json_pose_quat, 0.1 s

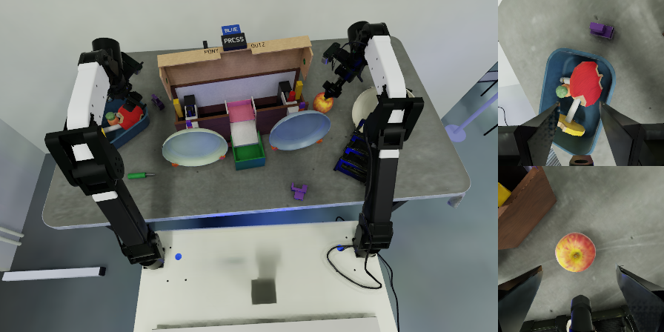R 507 -283 121, 21 19 -96, 74 -67 3, 84. L 453 402 168, 39 26 -88, -45 -78 -43, 48. Camera -150 31 819, 47 -1 -88, -5 -100 -1
{"right": {"position": [0.507, -0.283, 0.121], "rotation": [0.042, -0.903, -0.404, -0.138], "gripper": 0.084}, "left": {"position": [0.453, 0.402, 0.168], "rotation": [0.186, -0.932, 0.271, -0.153], "gripper": 0.048}}

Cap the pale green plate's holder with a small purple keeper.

{"right": {"position": [0.503, -0.283, 0.111], "rotation": [0.052, -0.907, -0.401, -0.119], "gripper": 0.086}, "left": {"position": [0.476, 0.399, 0.158], "rotation": [0.156, -0.958, 0.178, -0.162]}}
